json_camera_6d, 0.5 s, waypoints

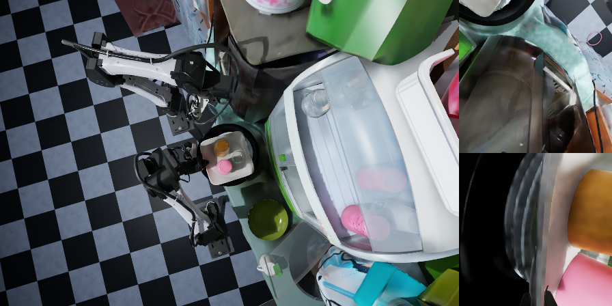R -115 48 1121, 69 -16 71, 66 -25 -70, 8. L -61 -206 801, 12 -10 99, -86 -51 6, 20. Camera 1233, 0 -9 -100
{"right": {"position": [-0.115, 0.048, 1.121], "rotation": [-0.290, -0.955, 0.070, 0.663, -0.253, -0.704], "gripper": 0.008}, "left": {"position": [-0.061, -0.206, 0.801], "rotation": [-0.493, 0.857, 0.152, -0.861, -0.505, 0.056], "gripper": 0.020}}

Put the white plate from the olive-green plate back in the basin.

{"right": {"position": [-0.093, 0.026, 1.112], "rotation": [-0.335, -0.940, 0.068, 0.629, -0.277, -0.726], "gripper": 0.000}, "left": {"position": [-0.060, -0.211, 0.793], "rotation": [-0.479, 0.856, 0.195, -0.863, -0.500, 0.072], "gripper": 0.020}}
